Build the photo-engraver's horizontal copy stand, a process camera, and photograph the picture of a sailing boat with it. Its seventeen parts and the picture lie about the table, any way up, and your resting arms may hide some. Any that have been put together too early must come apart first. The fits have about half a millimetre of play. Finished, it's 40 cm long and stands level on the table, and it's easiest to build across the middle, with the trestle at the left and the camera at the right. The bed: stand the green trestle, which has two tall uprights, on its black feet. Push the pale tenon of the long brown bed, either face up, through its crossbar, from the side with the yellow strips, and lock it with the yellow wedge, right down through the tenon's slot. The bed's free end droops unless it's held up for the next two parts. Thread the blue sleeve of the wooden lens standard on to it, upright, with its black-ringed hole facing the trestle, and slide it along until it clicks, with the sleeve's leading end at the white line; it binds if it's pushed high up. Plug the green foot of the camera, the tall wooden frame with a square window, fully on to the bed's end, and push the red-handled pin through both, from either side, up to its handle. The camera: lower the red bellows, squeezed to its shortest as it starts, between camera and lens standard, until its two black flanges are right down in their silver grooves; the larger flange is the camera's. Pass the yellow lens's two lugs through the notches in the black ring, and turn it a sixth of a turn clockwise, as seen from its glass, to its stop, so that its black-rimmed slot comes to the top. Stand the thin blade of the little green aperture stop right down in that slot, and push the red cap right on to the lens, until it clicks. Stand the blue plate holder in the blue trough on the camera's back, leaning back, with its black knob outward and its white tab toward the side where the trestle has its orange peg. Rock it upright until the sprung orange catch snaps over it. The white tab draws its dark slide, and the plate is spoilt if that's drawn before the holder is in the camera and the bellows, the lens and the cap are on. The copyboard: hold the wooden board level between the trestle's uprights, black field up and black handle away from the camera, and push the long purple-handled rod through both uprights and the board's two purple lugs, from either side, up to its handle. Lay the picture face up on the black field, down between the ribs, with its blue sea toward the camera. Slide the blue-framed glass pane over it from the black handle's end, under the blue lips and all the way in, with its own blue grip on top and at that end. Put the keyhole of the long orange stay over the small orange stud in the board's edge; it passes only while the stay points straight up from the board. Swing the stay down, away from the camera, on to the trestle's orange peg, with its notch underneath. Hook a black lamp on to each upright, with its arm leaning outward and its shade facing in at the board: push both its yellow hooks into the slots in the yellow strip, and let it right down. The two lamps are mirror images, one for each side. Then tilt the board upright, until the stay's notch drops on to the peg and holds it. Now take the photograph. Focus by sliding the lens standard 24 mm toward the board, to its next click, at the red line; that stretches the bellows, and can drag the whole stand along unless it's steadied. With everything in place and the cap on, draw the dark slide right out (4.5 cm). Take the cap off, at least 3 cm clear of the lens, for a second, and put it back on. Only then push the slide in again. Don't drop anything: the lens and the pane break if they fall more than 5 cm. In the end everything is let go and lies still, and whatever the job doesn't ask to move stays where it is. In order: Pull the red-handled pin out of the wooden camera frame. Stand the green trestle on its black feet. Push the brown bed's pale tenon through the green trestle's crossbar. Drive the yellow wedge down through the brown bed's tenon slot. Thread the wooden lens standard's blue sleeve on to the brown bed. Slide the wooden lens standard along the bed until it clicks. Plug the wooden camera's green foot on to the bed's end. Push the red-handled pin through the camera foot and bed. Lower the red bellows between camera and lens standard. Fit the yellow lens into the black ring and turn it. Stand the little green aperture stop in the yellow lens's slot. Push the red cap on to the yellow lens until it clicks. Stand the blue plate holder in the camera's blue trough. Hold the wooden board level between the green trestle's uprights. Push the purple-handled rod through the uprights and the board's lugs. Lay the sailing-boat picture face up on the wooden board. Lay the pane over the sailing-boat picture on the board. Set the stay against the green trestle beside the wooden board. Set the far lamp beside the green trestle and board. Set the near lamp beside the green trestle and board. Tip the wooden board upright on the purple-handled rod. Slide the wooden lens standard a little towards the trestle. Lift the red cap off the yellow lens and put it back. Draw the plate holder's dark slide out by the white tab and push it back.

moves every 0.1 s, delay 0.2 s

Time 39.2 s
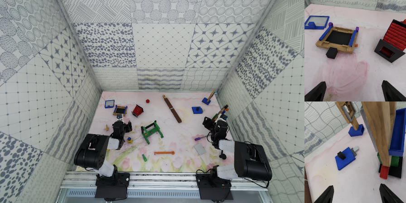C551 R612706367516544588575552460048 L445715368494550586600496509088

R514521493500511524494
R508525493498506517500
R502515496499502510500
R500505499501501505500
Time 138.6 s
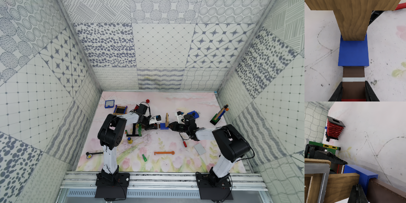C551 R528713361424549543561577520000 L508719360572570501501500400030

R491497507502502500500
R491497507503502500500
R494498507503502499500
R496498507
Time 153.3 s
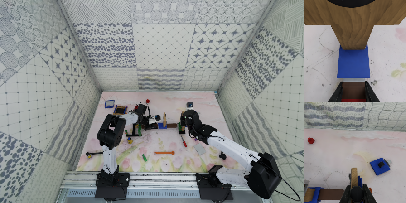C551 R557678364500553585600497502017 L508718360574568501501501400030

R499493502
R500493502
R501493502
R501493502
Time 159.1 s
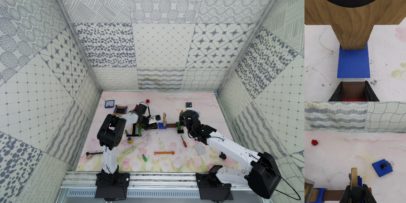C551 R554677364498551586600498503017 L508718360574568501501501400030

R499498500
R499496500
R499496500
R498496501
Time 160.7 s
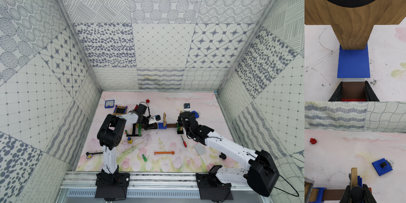C551 R553678363501551586600495502017 L508718360574568501501501400030

R495495502501499503490
R496495501501499503490
R496495501501499504490
R496495501501499503490
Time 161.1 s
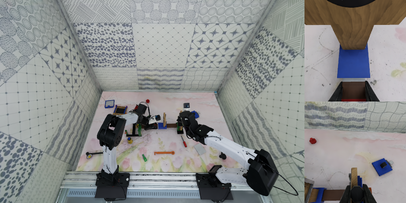C551 R553678364501551586600495502017 L508718360574568501501501400030

R497495501501500503490
R498495501501500503490
R498494501501499503490
R498494501501499503490
R498494501
R498494501
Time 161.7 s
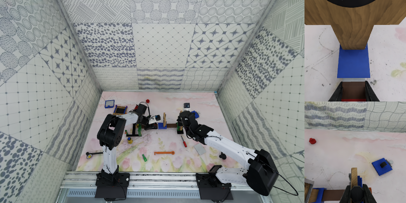C551 R553678364501552586600496501017 L508718360574568501501501400030

R497494501
R497494501
R496494501
R496495501
R496495500
R496495500
R496495500
R496495500
R496496500
R496496500
R497496500
R497496500
R498496501
R499496501
R500496501
R501495502
R501495502
R502496502
R507500501
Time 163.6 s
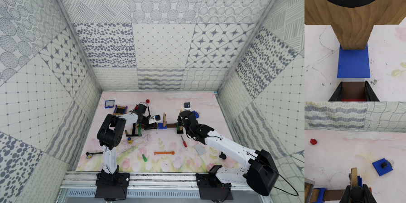C551 R552677364498551586600499503017 L508718360574567501501500400030

R509500501
R510501501501503496490
R509502501501503496490
R508502500501503496490
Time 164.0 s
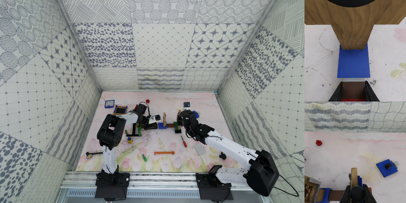C551 R551676364496551586600500504017 L508718360574567501501500400030

R506502500501503496490
R507502501501503496490
R507503501501503496490
R507503501501503496490
R507503501501503496490
R507503501500503496490
R507503501500503496490
R507503501500503497490
R506503501500502497490
R506503500500502497490
R506503500500502497490
R506504500500502497490 L498502500
R505504500500502497490 L498502500
R505504500500502497490 L498502500
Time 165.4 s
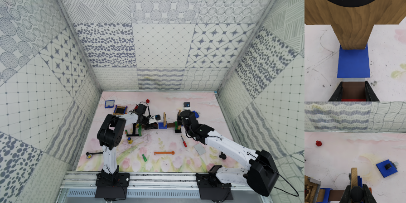C551 R551676364497550586600500504017 L509717360575567501501501400030

R505504500500501497490 L498502499
R505504500 L498502499
R505504500 L498502499
R505504500 L498501499
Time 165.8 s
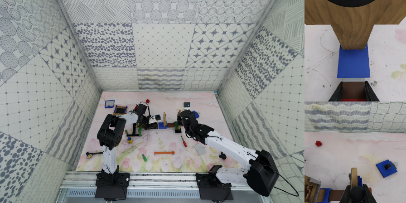C551 R551676364497550586600500504017 L509717360575567501501501400030

R505503500 L498501499
R505503500 L498501499
R504502500 L499501499
R504502500
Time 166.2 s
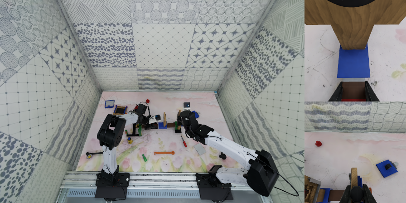C551 R551676364497550587600500504017 L509718360574567502501501400030

R503502499
R503502499
R503502499
R502502499
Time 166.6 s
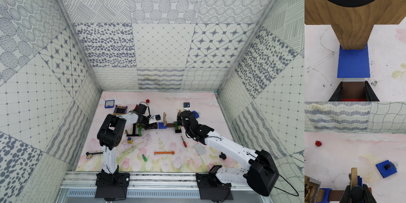C551 R551676364497550587600499504017 L509718360574567502501501400030

R502502499
R501501499
R501502499
R500502499498501500490
R499502499498502501490
R497501500499502503490
R495499501499502505490
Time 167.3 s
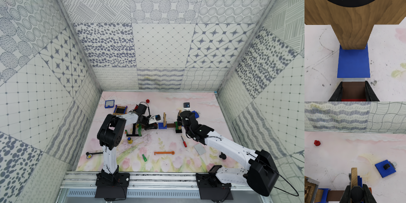C551 R552677364498550586600498503017 L508718360574568501501501400030

R494498501499500506490
R494498501500498507490
R492498501500498505490
R489498501500497503490
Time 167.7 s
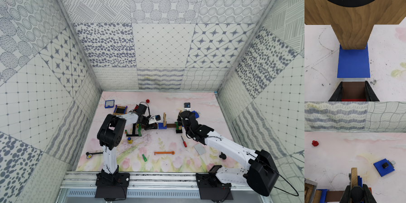C551 R552677364500550586600499501017 L508718360573568501501500400030

R485498500500498502490
R483498501499500502490
R483498501
R485497502499500505490
R489497501499500506490
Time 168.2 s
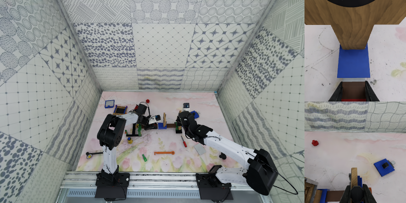C551 R550677364500550587600497501017 L508718360573568501501500400030

R489497501499499505490
R487497501499498504490
R485497501499497502490
R483498501499497500490
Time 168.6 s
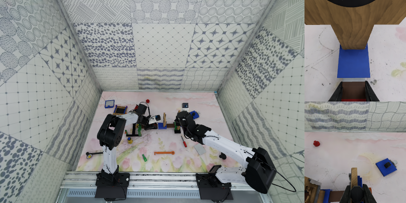C551 R549677364500550587600499500017 L508718360573568501501500400030

R484498501
R488498501
R491498501
R493498502
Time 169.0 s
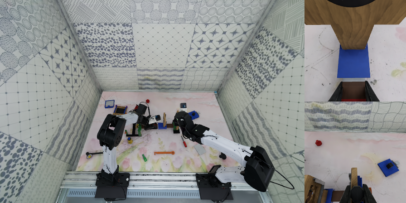C551 R546677364499550587600498502017 L508718360573568501501500400030

R493498502
R493498501
R493498501
R495498500
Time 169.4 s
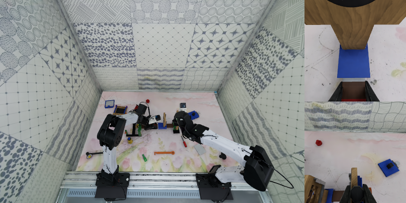C551 R546677364500551586600497502017 L508718360573568501501500400030

R495498500
R496498500
R496499500
R496499500
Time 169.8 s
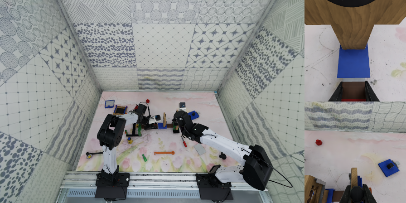C551 R546677364500551586600497502017 L508718360573568501501500400030

R496499500
R494498499500499504490
R492497498500498506490 L502499500
R491496498500498506490 L502498499
R491496498501497506490 L503498499
R493496499501497505490 L503498499
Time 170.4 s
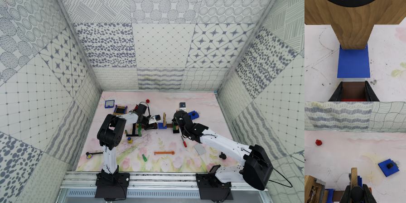C551 R545677364499551586600498502017 L508718360574568501501500400030

R493496499501497505490 L503498499500501499490
R492495499501497505490 L504498499
R491495499501497505490 L504498499
R490495498501497504490 L504498499
R490495498501497503490 L504498499
R491497499501498502490 L502499499
R492498499500498502490 L501499500
R495499500500499501490 L500500500500500500490
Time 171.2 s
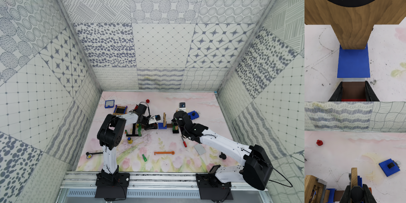C551 R545677364500551586600497502017 L508718360574568501501500400030

R497501500 L499500500
R497501500
R497501500
R497501500
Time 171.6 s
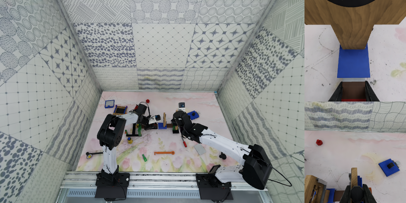C551 R545677364500551586600497502017 L508718360574568501501500400030

R497501500
R497501500
R497500500
R497501500
R497501500
R498501500 L499501500
R498502500 L499502500
R499503500
R499504500
R499504500
R499503500
R499503500
R500503500
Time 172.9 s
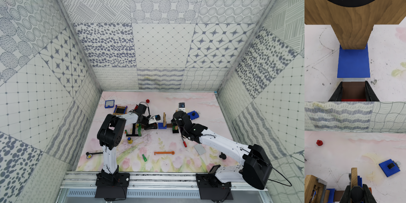C551 R545677364500550586600497502017 L508718360574568501501500400030

R500503500
R500503499
R499503499
R500502499
hold
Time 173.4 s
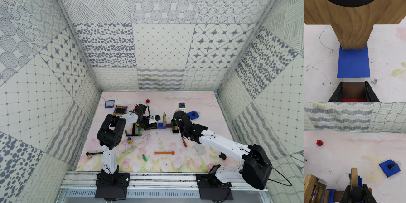C551 R545678364500550587600497502017 L508718360574568501501500400030

hold
hold
R501500499
hold
R502500499
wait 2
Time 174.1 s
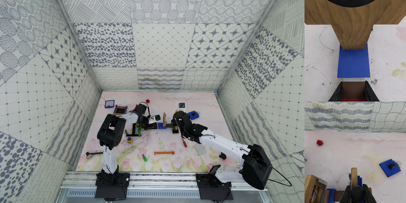C551 R545678364499550586600498502017 L508718360574568501501500400030

R501499499
R501499499
R501499499500500499514
R501499499500500499514
R501499499500500499512
R506507497497500494500
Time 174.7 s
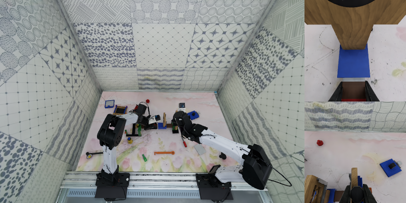C551 R543676365496548588600503503029 L508719360574568501501500400030

R507512496496500492500
R507511497496500492500
R508509488495501491500
R509507480494502491500
R512503467495502494500
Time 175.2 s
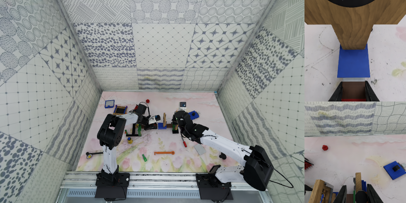C551 R544675365496547588600504503030 L508719360574568501501501400030

R514499459495502498500
R516501462496502500500
R524516462494503500500
R532533463492503497500
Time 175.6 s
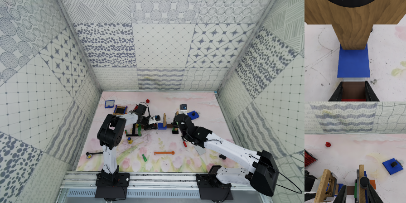C551 R542669355490546588599508507030 L508719360574568501500501400030

R533540462491502496500
R529543466490500495506
R524547470489498494506
R522555471487496492500
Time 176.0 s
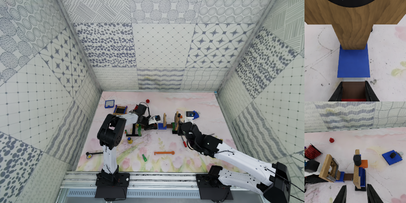C551 R548673344487548587599513508032 L508719359574568501500501400030

R520560471486495490500
R519559471485494489500
R519558472485494489500
R516545479488496490500
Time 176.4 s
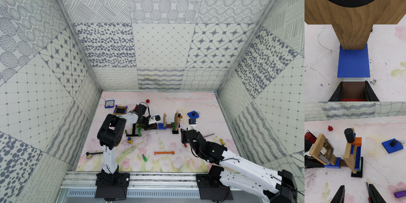C551 R552685336483556581598512513035 L508719359574567501501500400030

R518545478488497490500
R519546477488496489500
R522551474488496488500
R521546477489497488500
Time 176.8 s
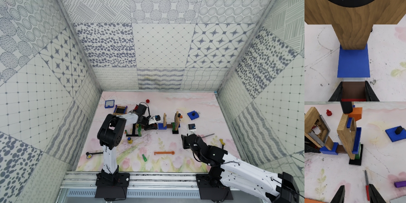C551 R554695331479563575598511518035 L508719359574567501501500400030

R519540480490497489500
R519535483491498489500
R519534484491498489500
R520532485492499489500
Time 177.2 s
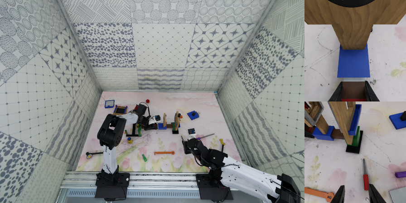C551 R556703326478568570597510521035 L508719359574567501501500400030

R519530486493499489500
R519527487493500490500
R519525488494500490500
R519525488494500490500
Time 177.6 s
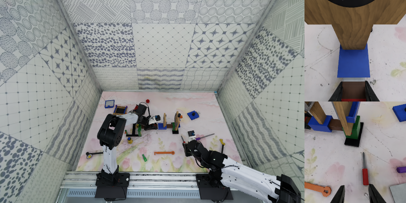C551 R557707324478571567597509523035 L508719359574567501501500400030

R520526488494500489500
R520526488494500489500
R519523490494501489500
R518520491495501490500
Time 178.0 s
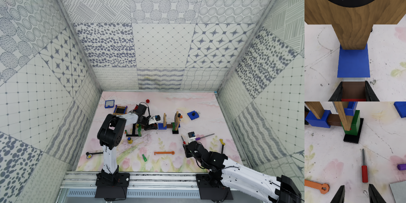C551 R557709322478572566597509524035 L508719359574567501501500400030

R517519492495501490500
R517519492495501490500
R517518492495501490500
R517518492495501490500
R516516493496501491500
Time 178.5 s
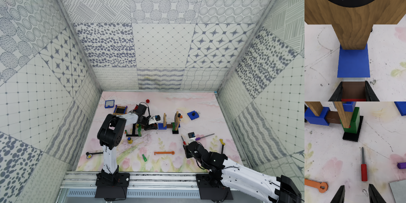C551 R558710322478573565597508524035 L508719359574567501501500400030

R512511496498501494500
R508506499499501496500
R504501501
R502499502
